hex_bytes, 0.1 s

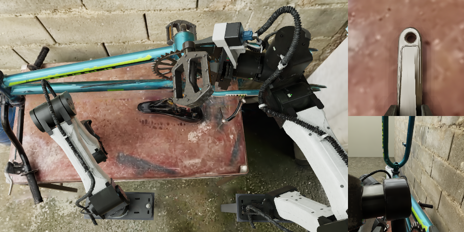R 25 497 295, -98 1 19, 19 -6 98, 40. L -396 1076 255, -60 73 32, 53 6 85, 21. Camera 1090, -1 95 31, 100 1 0

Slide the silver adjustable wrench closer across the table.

8008008008008008009377B77FC7D07F67EB81BD1A
